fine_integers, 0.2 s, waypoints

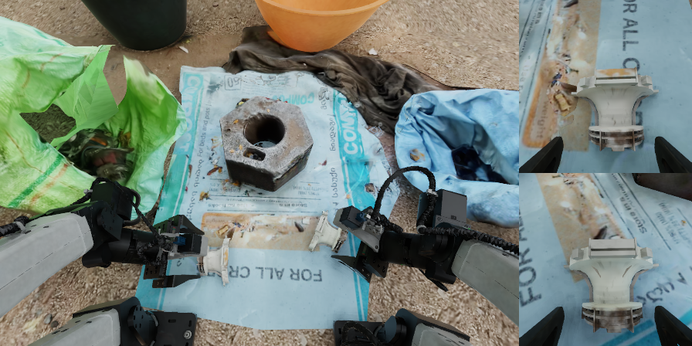R 186 -166 28, 28 63 -73, 91 -42 0, 84. L 142 146 39, 5 -68 -73, -100 -4 -3, 83. Camera 53 -2 571, 47 4 -88, 4 -100 -2
18617,-16643,2784,-21845,-14015,-8649,8376,14175,14599,3917,18204,-17682,7553,8337

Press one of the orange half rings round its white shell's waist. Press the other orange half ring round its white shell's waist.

19133,-17424,7956,-23526,-11014,-9221,8450,13609,13666,11801,17907,-16967,7688,8434
